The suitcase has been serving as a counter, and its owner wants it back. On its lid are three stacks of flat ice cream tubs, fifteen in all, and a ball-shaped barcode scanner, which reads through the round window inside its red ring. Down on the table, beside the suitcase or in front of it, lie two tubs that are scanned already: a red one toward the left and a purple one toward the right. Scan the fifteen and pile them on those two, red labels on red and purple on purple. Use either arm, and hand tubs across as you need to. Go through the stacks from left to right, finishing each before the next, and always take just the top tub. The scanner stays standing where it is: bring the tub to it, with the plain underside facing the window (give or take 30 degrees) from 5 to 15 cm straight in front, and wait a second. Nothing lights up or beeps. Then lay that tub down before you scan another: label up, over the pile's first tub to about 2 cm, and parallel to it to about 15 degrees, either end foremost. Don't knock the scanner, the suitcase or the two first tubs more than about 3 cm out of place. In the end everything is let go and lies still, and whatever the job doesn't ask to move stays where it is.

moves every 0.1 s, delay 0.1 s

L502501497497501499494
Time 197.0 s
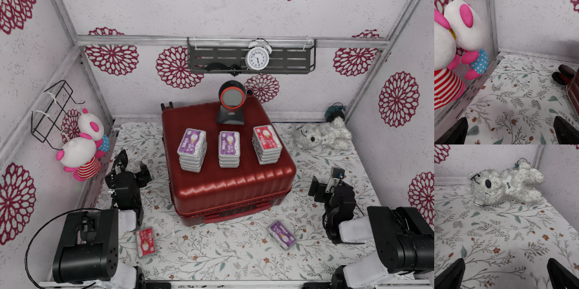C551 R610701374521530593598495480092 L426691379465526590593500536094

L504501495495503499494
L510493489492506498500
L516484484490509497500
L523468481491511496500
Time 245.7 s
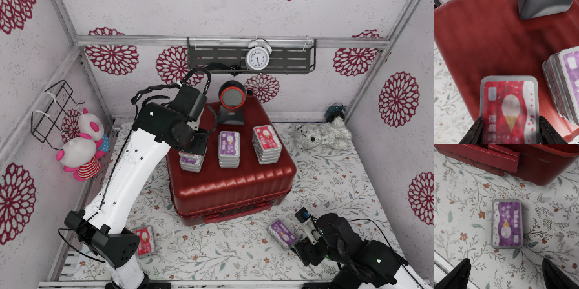C551 R570698317465581547580500560080 L490641367511584553597503474059

L533443531544522513490
L536439530548523513490
L533438523549522512490
L534436519549522511490
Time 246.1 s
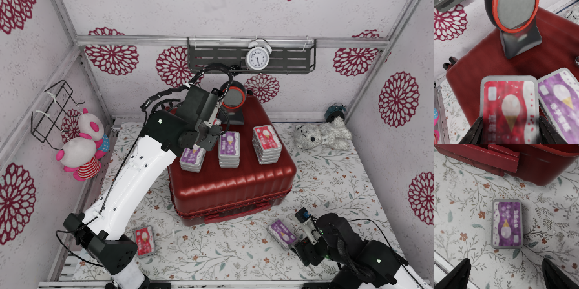C551 R570698317465581547580500560080 L498635374515569571588524458059

L533440514548521511490
L534442512547520511490
L533448508545519510490
L532451504544518508490
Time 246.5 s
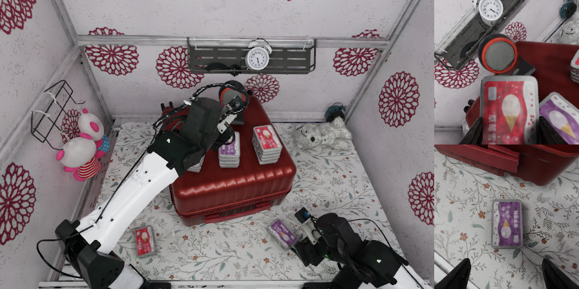C551 R570698317465581547580500560080 L509629379528540587568556452059

L527460500536516506490
L523466497530514504490
L516475494519510501490
L510486491510506499490
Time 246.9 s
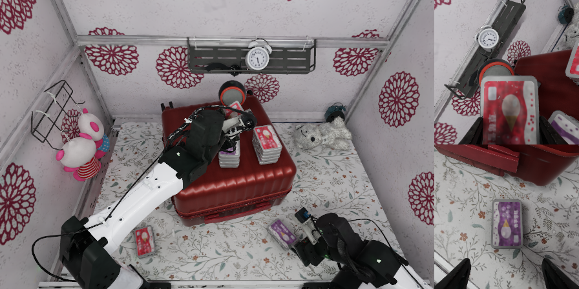C551 R570698317465581547580500560080 L516631382537523590552575459059

L506483490506504497490
L505478490506503495490
L505475491506503495490
L505475491506503495490
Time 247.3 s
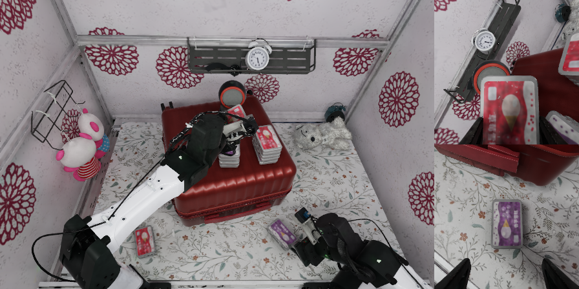C551 R570698317465581547580500560080 L516633382538523590549578460059

L505475491505503494490
L504475491505503494490
L504476492505502494490
L502480495504501495490
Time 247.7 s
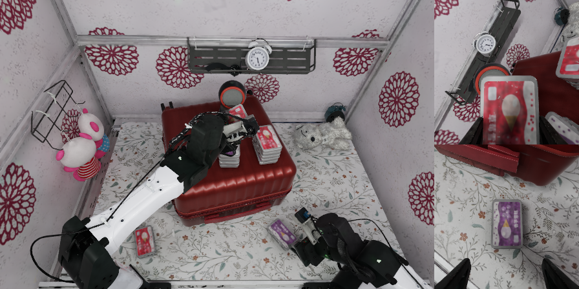C551 R570698317465581547580500560080 L517631381540521589549578460059

L501487498503501497490
L500494501
L500496501
L499497501
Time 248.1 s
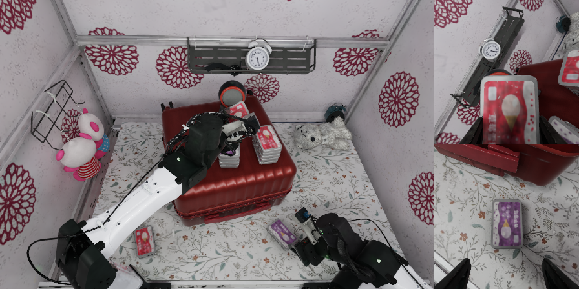C551 R570698317465581547580500560080 L518628380542517589550577462059

L499498501
hold
hold
hold
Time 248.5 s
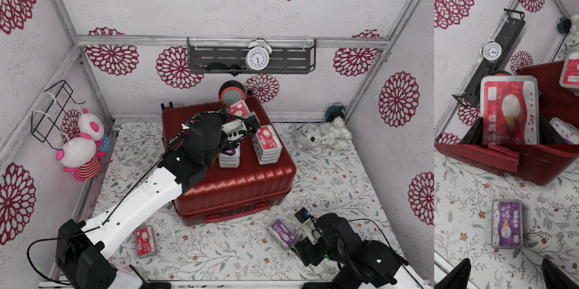C551 R570698317465581547580500560080 L518627380542516589551577462060

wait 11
L492504498496497499490
L483507496492495498490
L464512486486490495490
L447514477481485493490
L428517468477479489490
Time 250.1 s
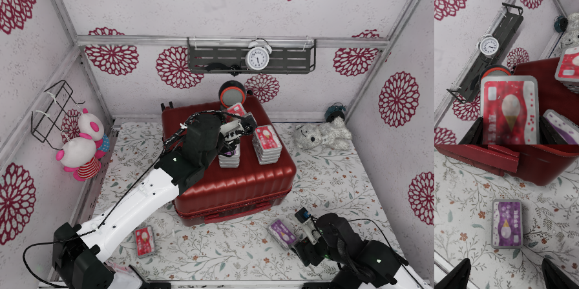C551 R570698317465581547580500560080 L514627377540521589555572458060

L418527463474476488490
L416541461472474488490
L419549461471474488490
L425556462472474487490
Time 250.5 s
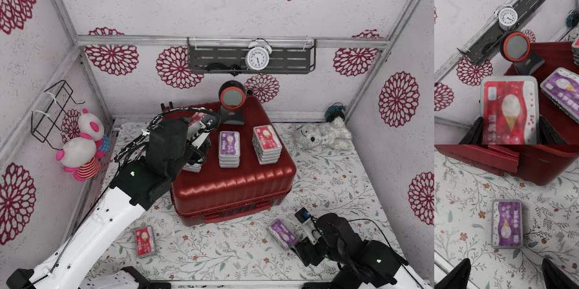C551 R570698317465581547580500560080 L491625365526531591575554460060

L429559462473474486490
L437566462474473485490
L444569462475473485490
L454577463476473485490
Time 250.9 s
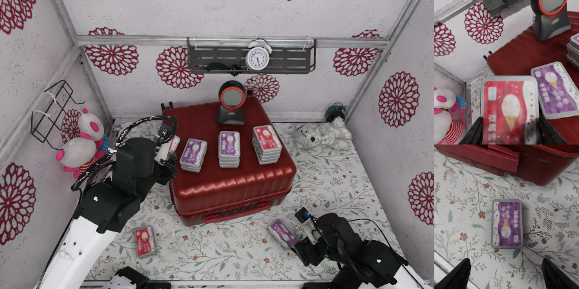C551 R570698317465581547580500560080 L468636354509545589591532475060

L459581464476473485490
L466585464477473486490
L469585464477473486490
L474586463478474487490
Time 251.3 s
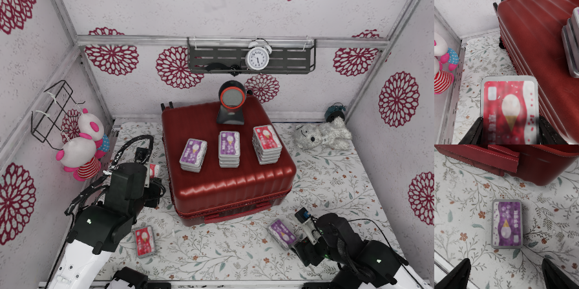C551 R570698317465581547580500560080 L457657343497561579599512494060

L474585462479473488490
L479585463481474489490
L481585463482475491490
L485576468485480494490
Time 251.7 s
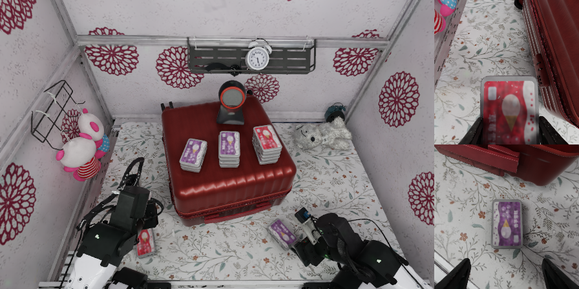C551 R570698317465581547580500560080 L451681332490575566598499517060

L487567473488485497490
L490552480492490500490
L493543485494494502490
L494534488496497503490
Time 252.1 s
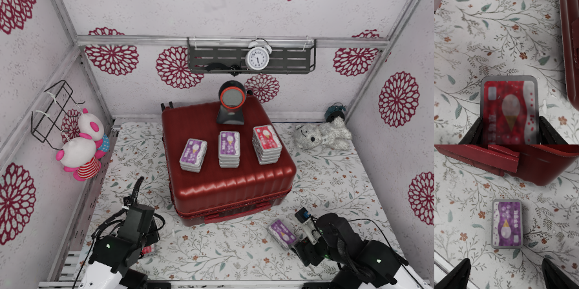C551 R570698317465581547580500560080 L448700325486582555595495531060

L494530489496498505490
L492524490496499506490
L492522490496499506490
L491518490496499506490
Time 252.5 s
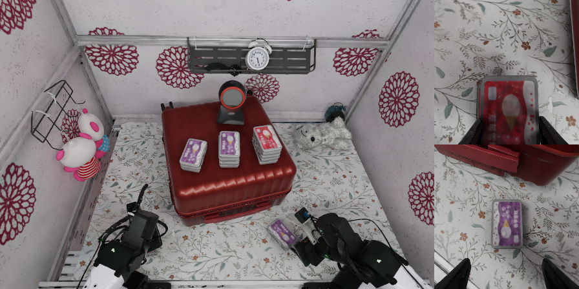C551 R570698317465581547580500560080 L449707323487583554595494531060

L491518489495500507490
L490515490495500507490
L489514491495499507490
L489512491496499507490
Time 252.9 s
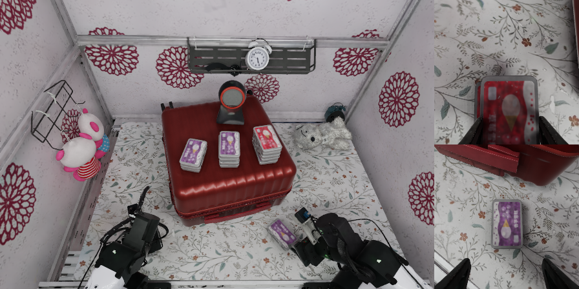C551 R570698317465581547580500560080 L450709323488583554595494531060

L490512492496499507490
L489512491495499507490
L489512491495499507490
L491511492495499506490
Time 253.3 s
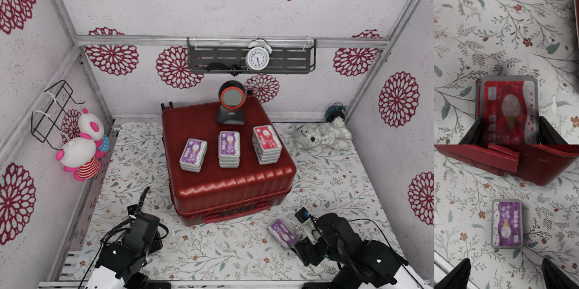C551 R570698317465581547580500560080 L449709323487583555595494531060

L493507493496499504490
L495505495497500503490
L497503497
L499502498
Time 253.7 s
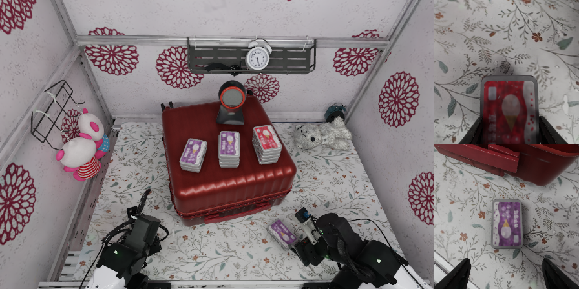C551 R570698317465581547580500560080 L447711321483584552595499532060

hold
hold
hold
hold
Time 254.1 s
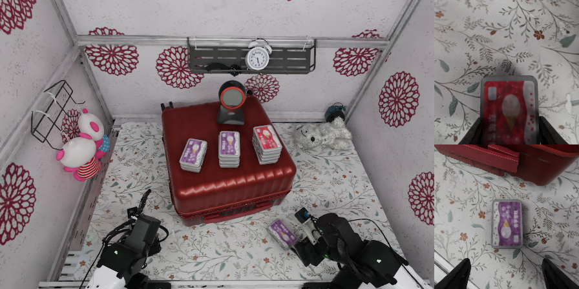C551 R570698317465581547580500560080 L447712320483584551595500532060

L500500500500500500521
L500500500500500500521
L500500500500500500516
hold
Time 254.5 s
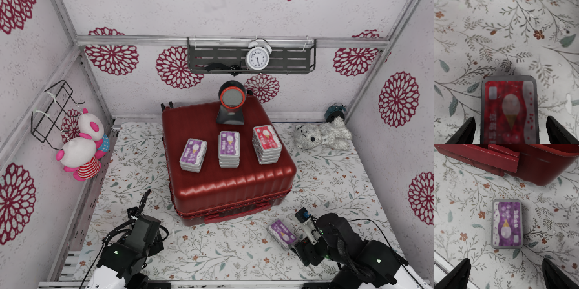C551 R570698317465581547580500560080 L447712321482584551595501532078

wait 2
L499494500499500500509
L498488499497500500509
L499469502499503501506
L501451506501506501500
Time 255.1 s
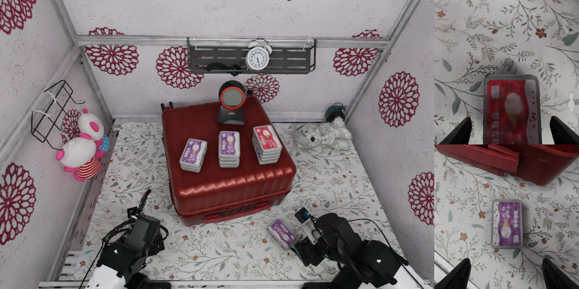C551 R570698317465581547580500560080 L446710320481585550595503531086

L508430516509510500500
L512421522515513499500
L518415526521515499500
L522412529525516499500
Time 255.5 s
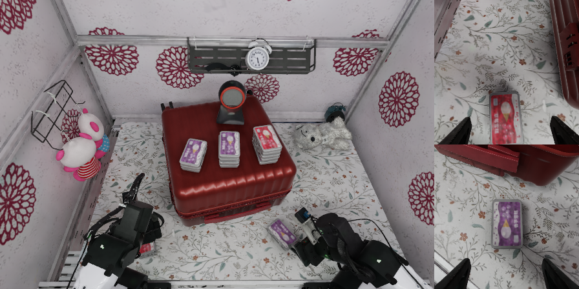C551 R570698317465581547580500560080 L448688326485577562597500524086

L528410531528517498500
L533407536531517498500
L544408540534517497500
L553409544535516497500
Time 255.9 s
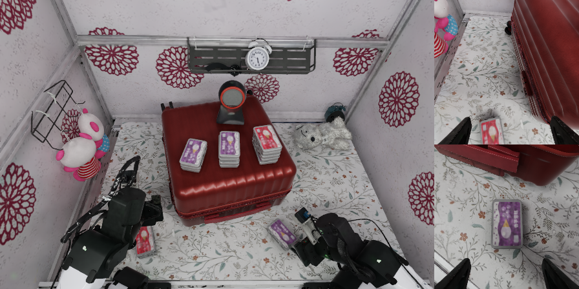C551 R570698317465581547580500560080 L456662335498559581600495507086

L561419544534516497500
L563425543533515496500
L556441535527512497500
L550453529522511497500
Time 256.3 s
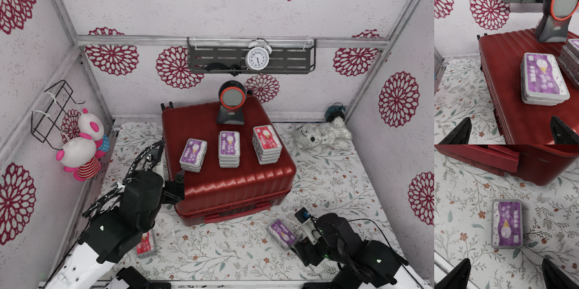C551 R570698317465581547580500560080 L475646348514538592599498486086

L534470518514508498500
L522483510507505498500
L512485503505503497500
L508483500505502496500
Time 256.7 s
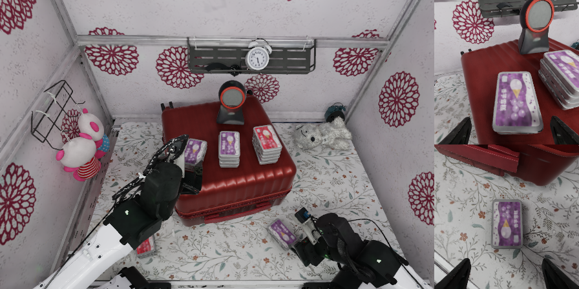C551 R570698317465581547580500560080 L485645354519532593598503479086

L505482500505502496500
L505482500505502496500
L504482500505502496500
L504482500505502495500
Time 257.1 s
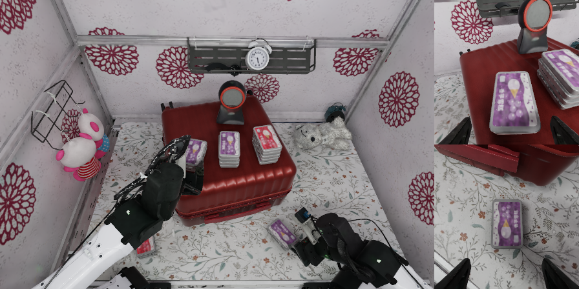C551 R570698317465581547580500560080 L486645354519532593598503479086

L504483500504502496500
L504487500503502496500
L503492499502502498500
L502498499
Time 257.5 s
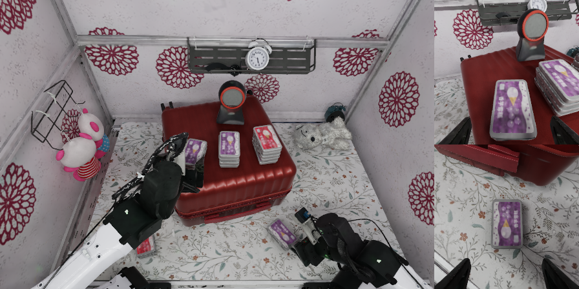C551 R570698317465581547580500560080 L486641355520528594598501479087

hold
hold
hold
hold
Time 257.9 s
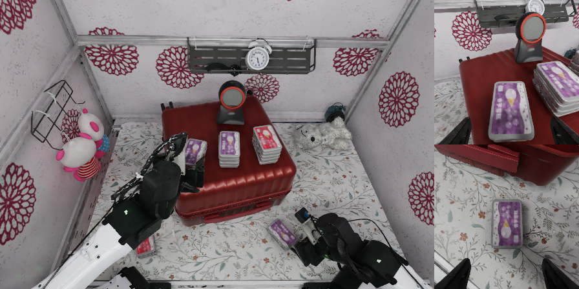C551 R570698317465581547580500560080 L487640355522527594597501477087

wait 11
L501504503501500499500
L502506506502500498500
L504511509502500498500
L505513512
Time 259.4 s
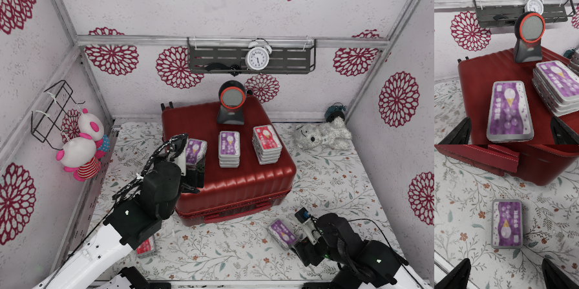C551 R570698317465581547580500560080 L487641355522527594597500477087

L503513513
L502514513500499499500
L501513510499499500500
L500512509499499501500
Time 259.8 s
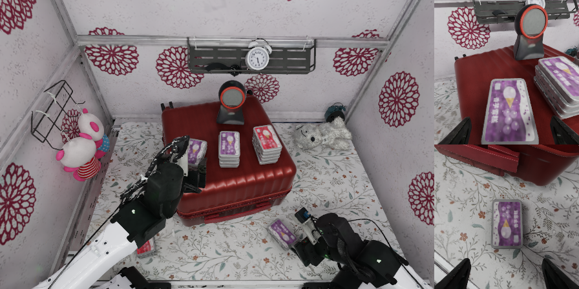C551 R570698317465581547580500560080 L488646357522527594597500477087

L499509507
L499507505
L500505504
L500504504
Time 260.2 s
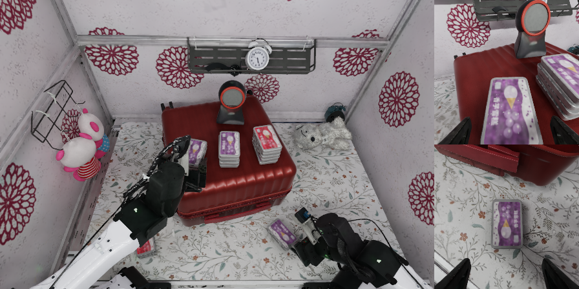C551 R570698317465581547580500560080 L488647358522528594597501477087

L500504503
L500505503
L500504503
L500503502
hold
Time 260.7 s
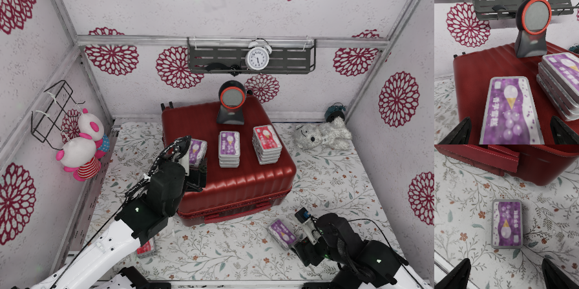C551 R570698317465581547580500560080 L488648359521528594597501477087

hold
hold
hold
R498494503502496499506 L499500500500500500463
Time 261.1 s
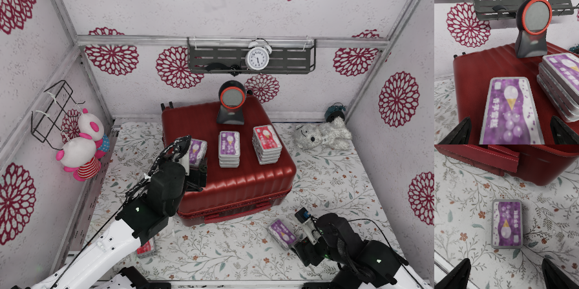C551 R570698317465581547580500560080 L488648359521528594597501477087

R495487507505493497506 L499500500500500500463
R488468516512486494500 L499500500500500500479
R481449525518480492500 L500500500500500500491
R474432532524475491500 L499500500500500500491
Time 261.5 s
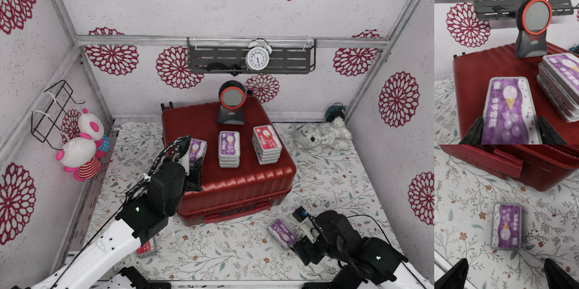C551 R569694319464581547575494566085 L488648359522528594597501477059

R470424536528472490500 L499500500500500500491
R470422537529472489500 L499497498498500501490
R470421537529473488500 L499493497496500502490
R469422536529473488500 L507474499503509508490
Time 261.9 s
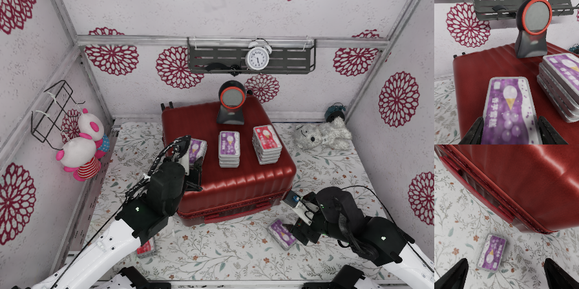C551 R559671329457572555554471579085 L488648359522528594597501477059

R467423536529473489500 L516456502509518512490
R466425537529472489500 L527441507522528517490
R465425537529472489500 L536434508532536520490
R463429540530471489500 L540444508536539522490
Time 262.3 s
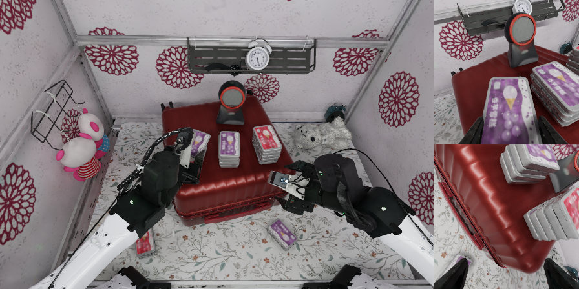C551 R549648342450562561528445579085 L491639361532524592592515464059

R462430541531470490500 L541450506538540523490
R463438546532470490500 L540456504538539522490
R463445550533469489500 L538459502539539521490
R471462549529474490500 L537464501539538520490
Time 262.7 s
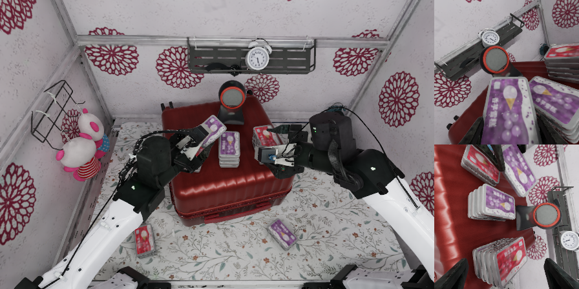C551 R538629357439550562502423564085 L499633367559512580568546443059

R478475547526478491500 L535468500538538519490
R489488534516487494500 L532473500537537518490
R496494525508495498500 L529477500536536517490
R498493513504498500500 L524481501531530513490
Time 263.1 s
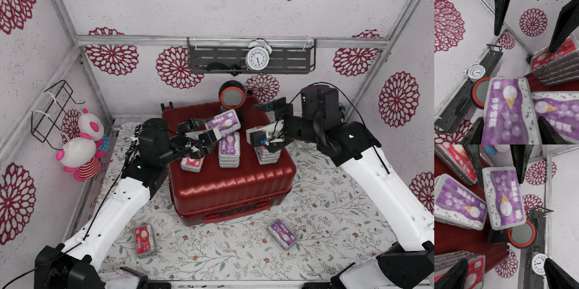C551 R532624372433545560484413548085 L508630372581506559536573442059

R499491506503499501500 L520485502525525511490
R499491503503499502500 L513486503516515506490
R499494503 L507486507509508502490
R500495503 L503489503504504500490
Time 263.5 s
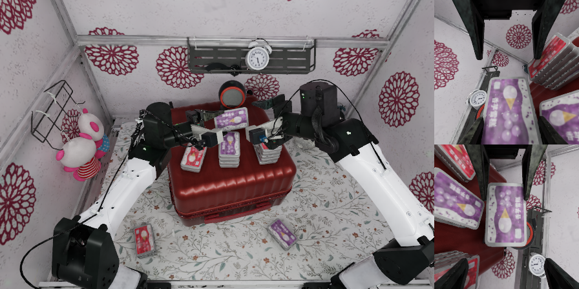C551 R532623374433544560484413546085 L512628376591505542517587454059

R500495503 L502491502
R500496502 L502492500
R499497502 L502491499
R499498501 L502492500
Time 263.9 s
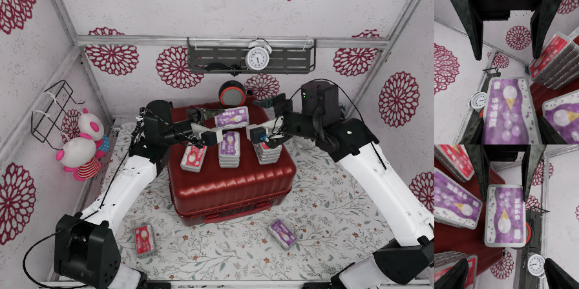C551 R532623374432543560485412545085 L513628376591505541515588455059

L502491500
L502493500
L501496500
hold
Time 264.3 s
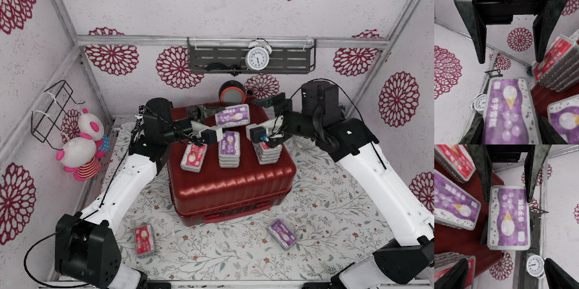C551 R531622374432542560485412544085 L513625376592503540516589457059

hold
hold
hold
hold
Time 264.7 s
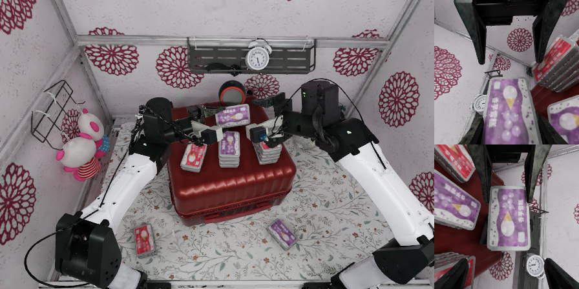C551 R531622375432542560485412544085 L513626376592503539515589456059

hold
R494499505501501501500
R487498509502502502500
R482501512502503502500
R479504512501503502500
R481505508500502501500
R485504506
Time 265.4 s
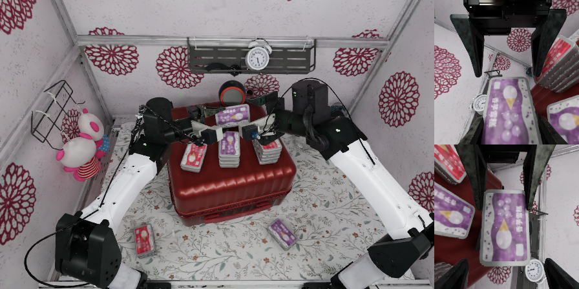C551 R526624378432541561485411543085 L513626376592504539515588456059

R489503503499501500500
R491502501
R494501500
R496503499
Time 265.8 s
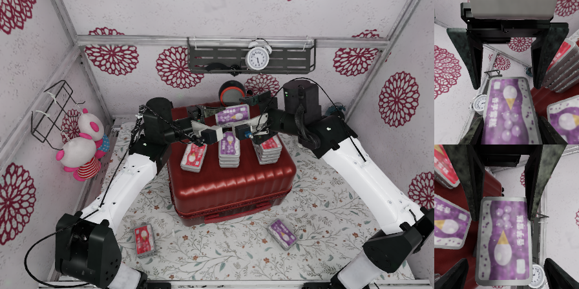C551 R523624379432541561485411543085 L513626376592504539515588456059

R498502499
R498502499
R498502499
R498502499
R498502499
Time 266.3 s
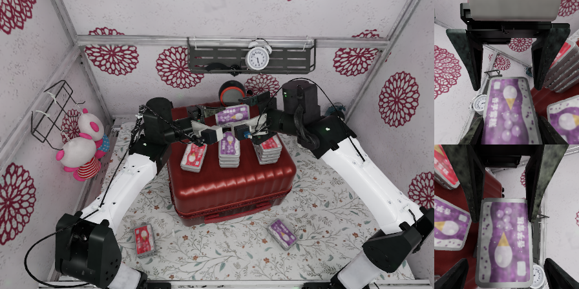C551 R523625379432541561485411543085 L513626376592504539515588456059

R499502500
hold
hold
hold
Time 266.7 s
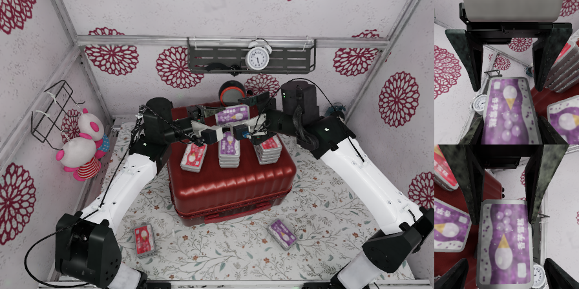C551 R522625379432541561486411544085 L513626376592504539515588456059

R500501500500500500465
R500501500500500500465
R500501500500500500481
R500500500500500500492
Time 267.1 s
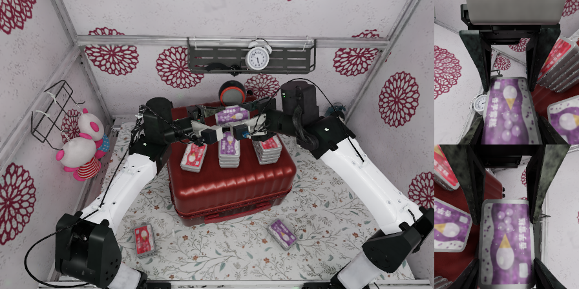C551 R522625379433541561486411544059 L513626376592503539516588456059

R500500500500500500491
R500500500500500500491
L500500500500499500521
L500500500500499500521
L500500500500499500516
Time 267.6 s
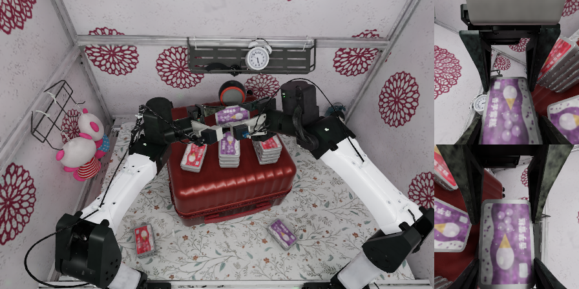C551 R522625379433541561486411544060 L513626376592504539515588456071

hold
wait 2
R508500499500499500490 L495501494499501500509
R515500499499498500490 L489501489499502501509
R531501486494501502490 L475507484489496501506
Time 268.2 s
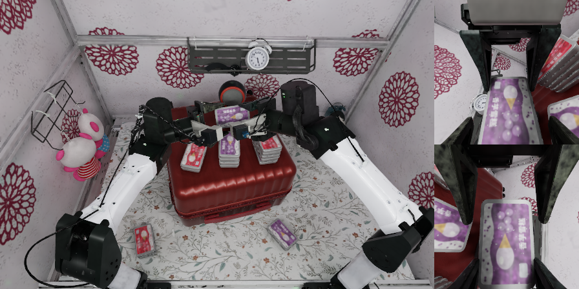C551 R523625379433541561486412544060 L513625376592503540516588456084

R547500474489505504490 L463516481479489501500
R555501448481513509490 L460527481466478500500
R556496429476519514490 L462535486457469500500
R550506420474522517490 L467540490454464500500
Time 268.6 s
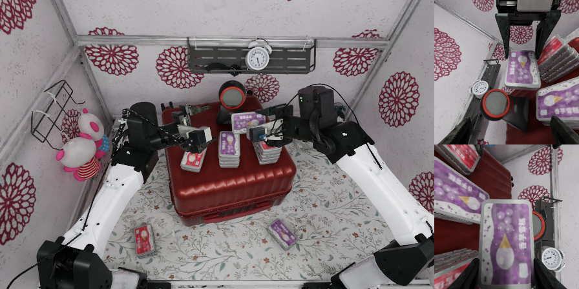C551 R536628373437547562493418557060 L503625371586510550523581445086

R546518424474525517490 L469544493453462500500
R539540432472525516490 L472542491455462500500
R535552439471525515490 L473534488458462500500
R534561447471526514490 L474528484461462500500
